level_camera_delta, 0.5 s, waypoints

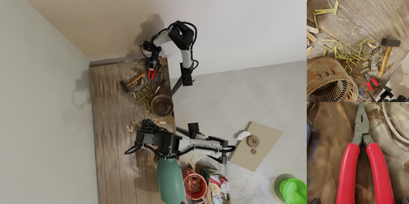R -10 938 405, -17 71 -69, -97 -1 23, 81. L -42 687 -27, -39 85 35, -65 -52 55, 42. Camera 960, 0 99 14, 100 0 0

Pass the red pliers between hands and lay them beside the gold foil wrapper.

R495508499500498498499 L500500500500500500501
